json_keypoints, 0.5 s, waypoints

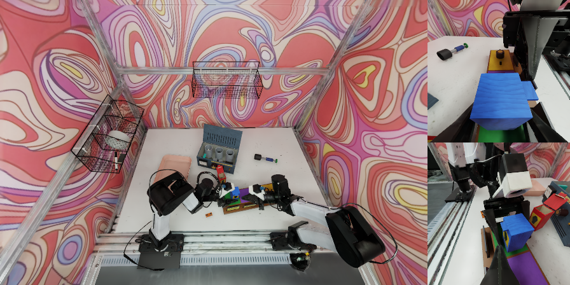R 173 -89 93, 8 95 -31, 100 -9 -1, 0. L 208 -44 56, 16 -94 -30, -99 -17 -1, 61. Camera -121 64 886, 64 -1 -77, -1 -100 0
{"right": {"points": [162.7, -202.2, 131.1, 162.7, -87.8, 93.6, 182.6, -89.6, 93.3]}, "left": {"points": [188.3, 69.1, 92.1, 168.0, -50.4, 55.3, 247.7, -36.8, 56.0]}}

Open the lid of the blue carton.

{"left": {"points": [187.9, 69.4, 91.7, 187.4, -46.6, 54.9, 227.4, -39.8, 55.2]}}
